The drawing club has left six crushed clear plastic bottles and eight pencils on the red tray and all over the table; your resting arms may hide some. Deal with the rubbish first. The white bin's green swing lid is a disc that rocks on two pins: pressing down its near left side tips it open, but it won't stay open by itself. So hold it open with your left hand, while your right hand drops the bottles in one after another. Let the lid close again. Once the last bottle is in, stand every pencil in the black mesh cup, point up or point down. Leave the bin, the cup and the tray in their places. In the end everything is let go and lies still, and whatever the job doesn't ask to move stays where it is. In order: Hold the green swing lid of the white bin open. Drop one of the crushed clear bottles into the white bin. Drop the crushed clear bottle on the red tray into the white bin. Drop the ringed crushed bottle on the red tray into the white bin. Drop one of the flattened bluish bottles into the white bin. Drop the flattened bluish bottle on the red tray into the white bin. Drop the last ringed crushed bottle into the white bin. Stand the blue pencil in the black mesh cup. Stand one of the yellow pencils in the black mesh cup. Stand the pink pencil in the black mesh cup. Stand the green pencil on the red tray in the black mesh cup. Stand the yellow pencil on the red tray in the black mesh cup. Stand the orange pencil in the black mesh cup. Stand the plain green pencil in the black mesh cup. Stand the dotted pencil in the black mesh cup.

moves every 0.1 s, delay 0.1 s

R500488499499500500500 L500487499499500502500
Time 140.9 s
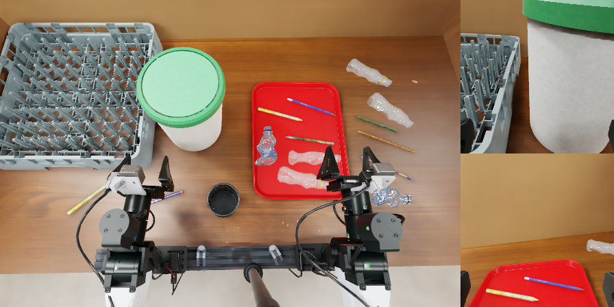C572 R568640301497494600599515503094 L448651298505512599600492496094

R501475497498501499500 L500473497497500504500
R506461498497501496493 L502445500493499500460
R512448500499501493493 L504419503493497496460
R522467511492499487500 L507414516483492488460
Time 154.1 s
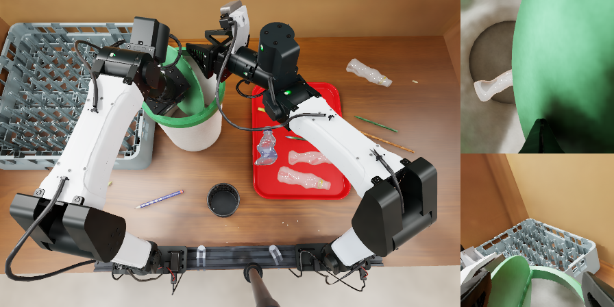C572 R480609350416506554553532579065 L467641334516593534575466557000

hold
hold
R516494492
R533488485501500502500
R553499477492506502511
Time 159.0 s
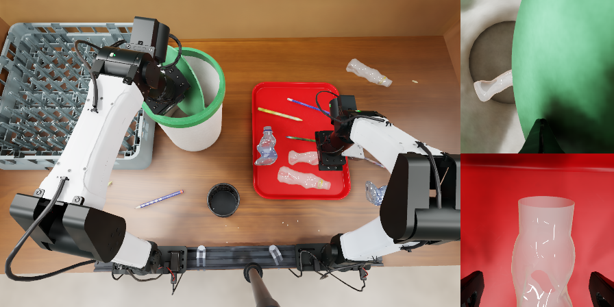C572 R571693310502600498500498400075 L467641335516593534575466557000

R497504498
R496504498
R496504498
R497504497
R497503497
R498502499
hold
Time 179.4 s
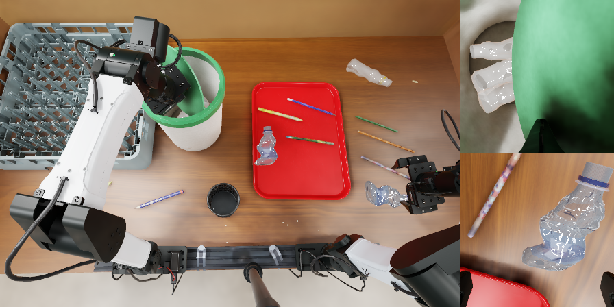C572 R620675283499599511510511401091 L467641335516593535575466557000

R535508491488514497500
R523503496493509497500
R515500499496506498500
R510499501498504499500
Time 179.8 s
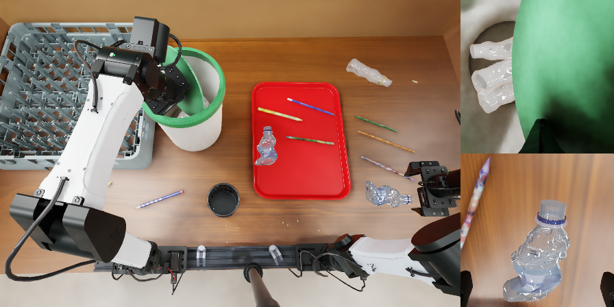C572 R626677280501600502501502400091 L467641335516593535575466557000

R508500502499503499500
R507500503
R507500503
R505500502
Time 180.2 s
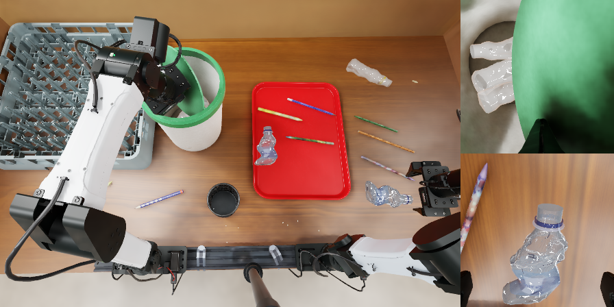C572 R627677280501600501500501400091 L467641335516593535575466557000

R503500501
hold
hold
hold
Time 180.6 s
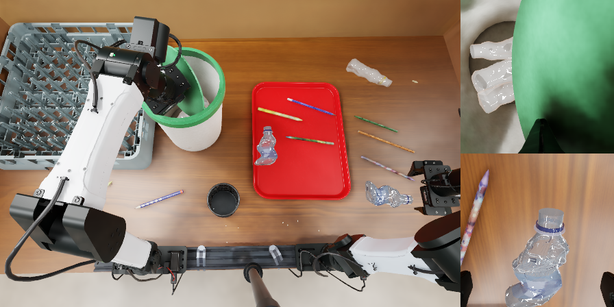C572 R628677280502600500498500400091 L467641335516593535575466557000

hold
R496508498500508500500
R492516495501516500500
R487536492500517501500
R482551489498516504500
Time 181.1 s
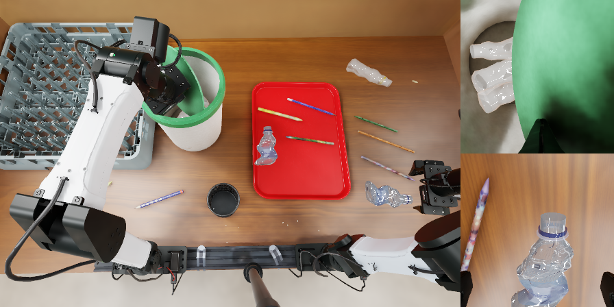C572 R629680281504600502490502401091 L467641335516593535575466557000

R483548490497511505500
R484543491497506505500
R488527494498502503500
R491516495
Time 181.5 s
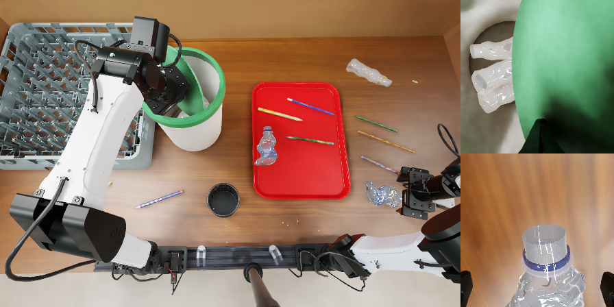C572 R627694280502600500479501402091 L467641335516593535575466557000

R491509495
R491508496
R492507496
R491507495
R491507495
R491507495
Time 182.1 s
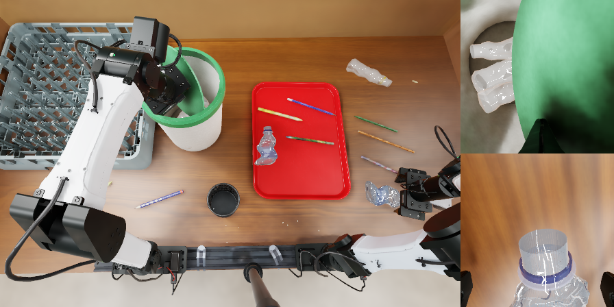C572 R627695279502600500479501402091 L467641335516593535575466557000

R493505496
R495503498
R497501500
hold
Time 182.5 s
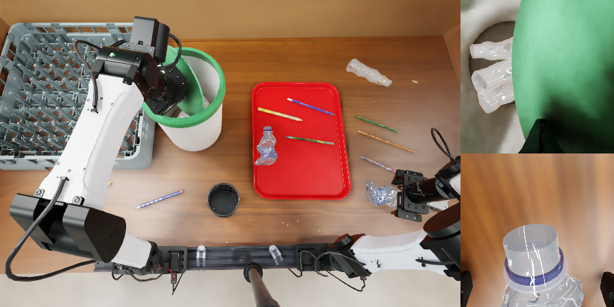C572 R625696278501600499479499402091 L467641335516593535575466557000

hold
hold
R500500500500500500460
R500500500500500500460
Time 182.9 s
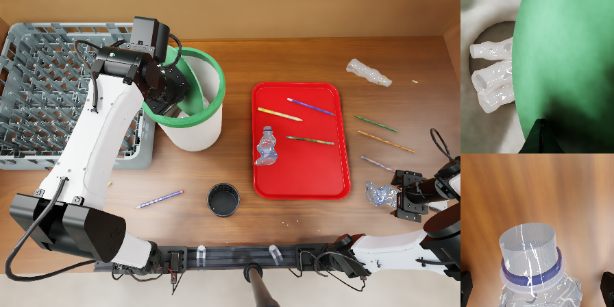C572 R625696278500600499479499402081 L467641335516593535575466557000

R500500500500500500460
R500500500500500500460
R500500500500500500460
R500500500500500500460
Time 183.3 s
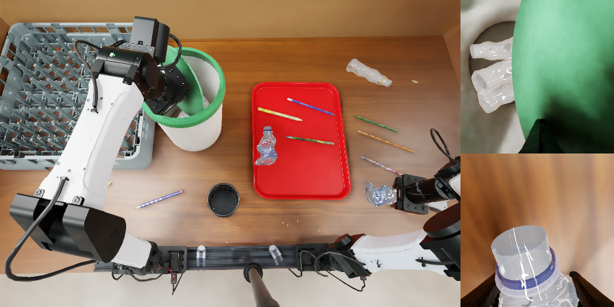C572 R625696278500600499479499402047 L467641335516592535575466557000

R500500500500500500460
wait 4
R501483502501499499490
R502466504503498498490
R497445509510491496490
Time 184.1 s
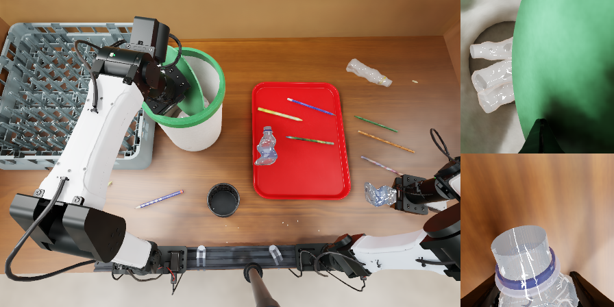C572 R624696277498600497479497402047 L467641335516592535575466557000

R497428519518485492490
R482426525527474492490
R468430528533466493490
R455432532536459494490
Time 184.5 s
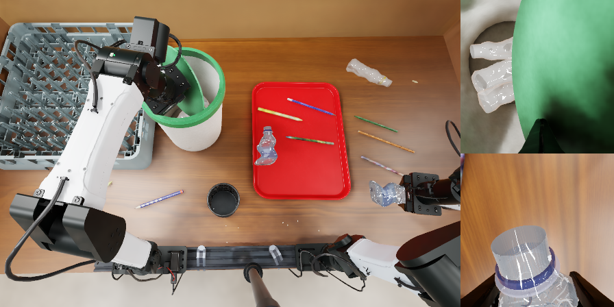C572 R619677279503599512492512401047 L467641335516592535575466557000

R445435533537455495490
R441434536538454494490
R439431537539455494490
R437430539540456493490
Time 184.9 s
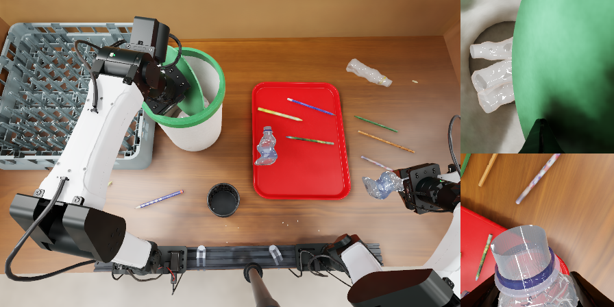C572 R602655288496587548536547419047 L467641335516592535575466557000

R437427541541457491490
R433428540540461494490
R430430537538464497490
R426436533533466500490
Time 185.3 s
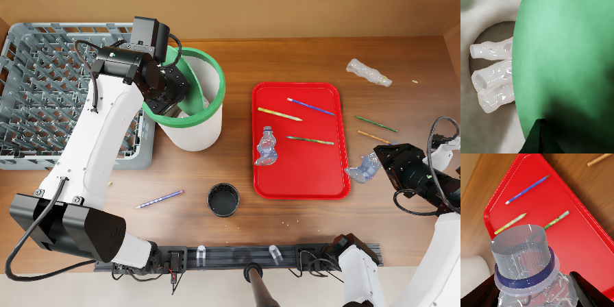C572 R585640299480569570564564456047 L467641335516592535575466557000

R425442529529468502490
R427452532523472503490
R430461535518475503490
R430468535515478503490
